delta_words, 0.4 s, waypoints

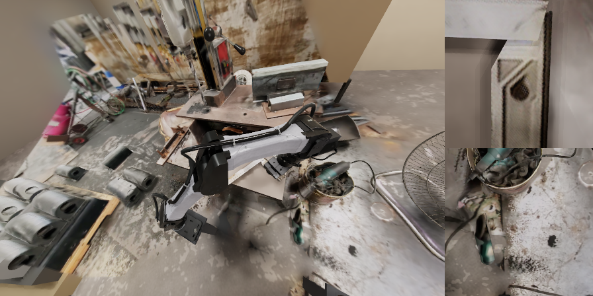R 420 249 49, 20 89 41, 91 -1 -42, 92. L 122 483 259, -16 94 30, 81 -5 58, 81. Camera 549, -16 77 62, 98 21 0

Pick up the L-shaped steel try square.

L right 4 down 53 near 2 tipnear 1 tipleft 4 close 1
